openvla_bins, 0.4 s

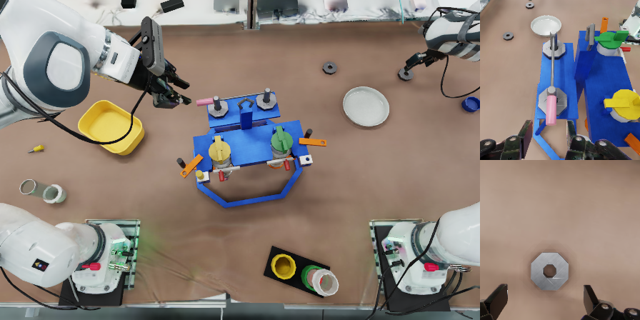R 718 -378 1030, -1 18 98, 97 -25 6, 84. L -141 -169 647, 61 16 77, 17 93 -32, 40. Camera 934, -2 -33 -94

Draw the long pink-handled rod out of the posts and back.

128 131 142 128 128 128 254 137 130 140 128 128 128 121
